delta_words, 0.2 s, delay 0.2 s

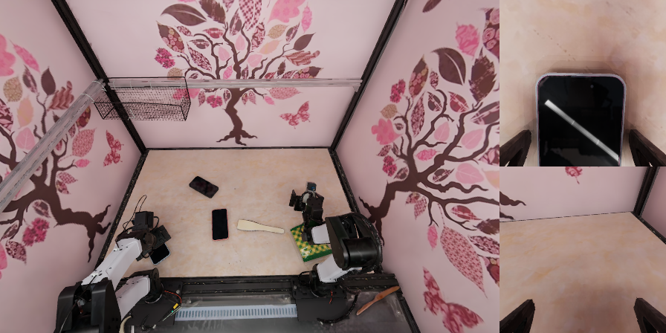R 256 806 504, 7 31 95, 100 3 -8, 93. L -409 880 297, -23 94 26, 76 0 65, 93. Camera 893, 0 77 64, 100 0 0

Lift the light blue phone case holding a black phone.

L right 1 down 6 near 2 tipnear 1 close 3
